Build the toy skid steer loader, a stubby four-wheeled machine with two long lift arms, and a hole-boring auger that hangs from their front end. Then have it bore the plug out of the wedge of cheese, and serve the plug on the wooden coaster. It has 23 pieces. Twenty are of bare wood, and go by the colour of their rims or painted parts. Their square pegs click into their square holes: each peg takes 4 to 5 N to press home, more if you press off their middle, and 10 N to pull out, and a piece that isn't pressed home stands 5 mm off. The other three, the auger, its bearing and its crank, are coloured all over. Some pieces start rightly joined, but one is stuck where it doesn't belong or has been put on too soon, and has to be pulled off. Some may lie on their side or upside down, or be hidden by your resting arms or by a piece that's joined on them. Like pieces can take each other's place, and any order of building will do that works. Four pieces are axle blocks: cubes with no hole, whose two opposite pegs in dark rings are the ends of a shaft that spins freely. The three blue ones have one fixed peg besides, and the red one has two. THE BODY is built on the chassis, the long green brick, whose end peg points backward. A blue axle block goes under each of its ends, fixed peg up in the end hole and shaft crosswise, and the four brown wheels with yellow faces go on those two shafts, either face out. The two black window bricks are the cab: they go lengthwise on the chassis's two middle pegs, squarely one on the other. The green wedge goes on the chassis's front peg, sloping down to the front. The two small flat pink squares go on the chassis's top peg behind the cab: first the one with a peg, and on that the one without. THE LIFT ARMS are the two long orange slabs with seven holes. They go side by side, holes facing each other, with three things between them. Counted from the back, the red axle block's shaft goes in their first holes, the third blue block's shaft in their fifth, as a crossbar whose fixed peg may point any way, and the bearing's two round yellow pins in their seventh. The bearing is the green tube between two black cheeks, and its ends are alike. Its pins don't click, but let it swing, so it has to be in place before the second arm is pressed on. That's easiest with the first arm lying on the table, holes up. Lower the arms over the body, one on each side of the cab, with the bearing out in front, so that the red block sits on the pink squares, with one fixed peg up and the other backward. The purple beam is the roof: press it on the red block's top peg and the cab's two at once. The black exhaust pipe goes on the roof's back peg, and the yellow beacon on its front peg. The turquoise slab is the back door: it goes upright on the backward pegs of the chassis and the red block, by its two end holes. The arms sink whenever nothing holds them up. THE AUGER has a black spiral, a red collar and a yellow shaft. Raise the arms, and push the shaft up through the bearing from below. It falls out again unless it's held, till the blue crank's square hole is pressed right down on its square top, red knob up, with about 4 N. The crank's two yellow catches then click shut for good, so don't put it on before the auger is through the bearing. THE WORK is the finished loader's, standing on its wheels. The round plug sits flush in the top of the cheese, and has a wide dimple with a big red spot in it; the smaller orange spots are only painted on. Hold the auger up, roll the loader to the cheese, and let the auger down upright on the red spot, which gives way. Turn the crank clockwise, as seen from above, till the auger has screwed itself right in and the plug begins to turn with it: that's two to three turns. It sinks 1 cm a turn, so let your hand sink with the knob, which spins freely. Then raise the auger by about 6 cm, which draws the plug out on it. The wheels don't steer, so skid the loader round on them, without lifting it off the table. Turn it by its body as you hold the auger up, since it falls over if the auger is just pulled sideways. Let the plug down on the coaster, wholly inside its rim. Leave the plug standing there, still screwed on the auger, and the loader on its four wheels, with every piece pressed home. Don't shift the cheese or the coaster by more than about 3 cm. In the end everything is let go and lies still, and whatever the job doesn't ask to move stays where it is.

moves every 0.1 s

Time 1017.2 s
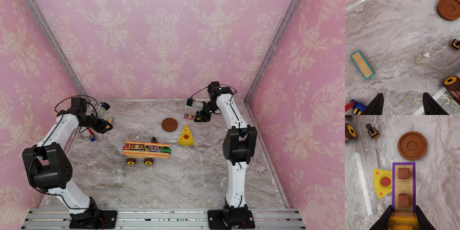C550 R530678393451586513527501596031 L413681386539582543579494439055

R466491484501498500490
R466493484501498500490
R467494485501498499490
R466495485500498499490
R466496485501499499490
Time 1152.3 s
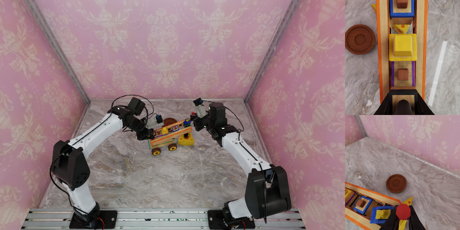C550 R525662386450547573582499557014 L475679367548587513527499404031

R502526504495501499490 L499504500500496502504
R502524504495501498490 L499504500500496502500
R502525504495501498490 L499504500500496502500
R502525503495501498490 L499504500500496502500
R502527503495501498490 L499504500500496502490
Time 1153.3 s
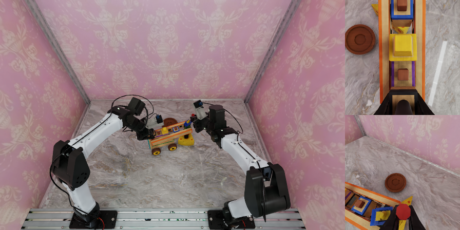C550 R525666387451547573582499557014 L475679367548587513527499404031

R502521502494501498490 L499504500500496502504
R501519502495501499490 L499504500500496502500
R502514500496501499490 L499504500500496502500
R503514499496501498490 L499504500500496502500
R503513498496501498490 L499504500500496502490
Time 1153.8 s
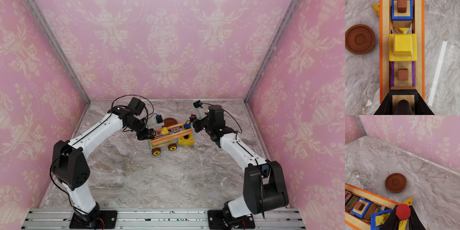C550 R524667388450547573582500557014 L475679367548587513527499404031

R504513498496501498490 L499504500500496502490
R504513498496501498490 L499504500500496502504
R503513497496501498490 L499504500500496502500
R503513497496501498490 L499504500500496502500
R503512497496501498490 L499504500500497502500
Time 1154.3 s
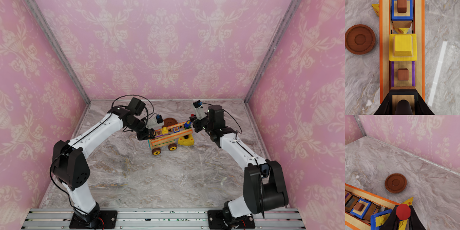C550 R524667388450547573582500557014 L475679367548587513527499404031

R503512497496501498490 L499504500500497502500
R502512497496501498490 L499504500500497502500
R503512497496501498490 L499504500500497502500
R503511497496501498490 L499504500500497502500
R502511497496501498490 L499504500500497502500
R502511497496501498490 L499504500500497502500
R503511497496501498490 L499504500500497502500
R502511497496501498490 L499504500500497502500
R502511497496501498490 L499504500500497502500
R502511497496501498490 L498504500500497502500
R500505499496500498490 L499504500500496502490
R498500501496500498490 L499504500500495502504
R497496503496500498490 L499504500500494502500
R496495502497499498490 L498504500500494502500
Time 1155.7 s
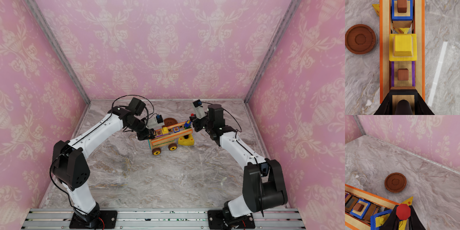C550 R524668389450549572583501556014 L475679367548587513528499404031

R497494500 L498504500500494502500
R497493499 L498504500500495502500
R497493500 L498504500500495502500
R497494500 L498504500500495502500
R498496500 L498504500499495502500
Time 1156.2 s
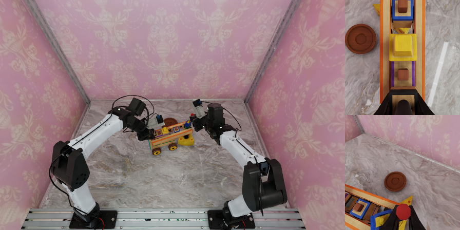C550 R525668389451550571583501556014 L475679367548587514529500404031

R497498500 L497504500499496501500
R498501500 L497504500499496501490
R498503500 L498504500499496501504
R498505500 L499504499499497502500
R498507500 L499504499499497501500
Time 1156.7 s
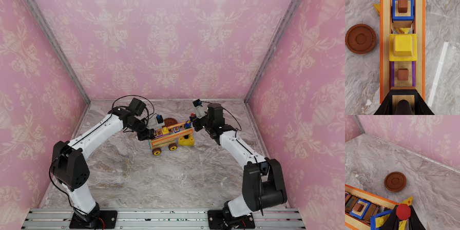C550 R525668389451550571583501556014 L476679367548587514529500404031

R498509500 L499504499499498501500
R499509500 L498504499
R499509499 L499504499
R499509499 L499504499
R499509499 L499504499
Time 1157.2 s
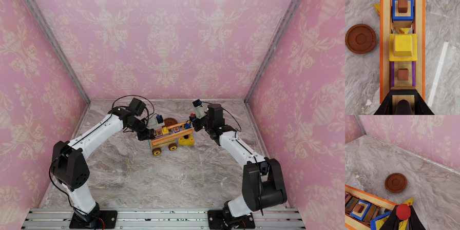C550 R524668389450548572582501557014 L476679367548587514529500404031

R500509499 L499504499
R500509499 L499504499
R500509499 L499504499
R500509499 L499504499
R500509499 L499504499
R500509499 L499504499
R500509499 L499504499
R500509499 L499504499
R500509499 L499504499
R498504500 L499504499499497502500
R496499502 L499504500499497502500
R495496503 L499504500499496502500
R497496503 L499504501499496502500
R498495502 L499504501499496502500
R498495502 L498504501499495502500
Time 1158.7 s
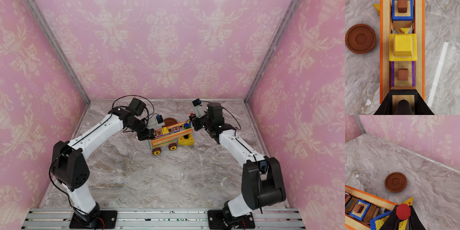C550 R524668390450550571582502557014 L476679367548587514530499404031

R498495502 L498504501499495502500
R498495502 L498504501499495502500
R498497502 L498504501499495502500
R498499502 L498504501499495502500
R499502502 L498504501500495502500
